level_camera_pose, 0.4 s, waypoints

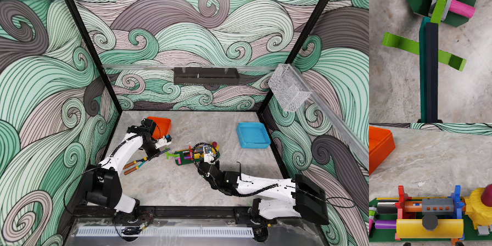R 109 728 380, -17 43 89, 98 -1 19, 37. L -148 751 407, 22 97 10, 50 -2 -86, 12. Camera 887, 0 76 65, 100 -1 0
R527682345483543589598499519037 L463688352522597510550498414012

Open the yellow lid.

R526683345482545588598500520038 L463688352523597510550498414000
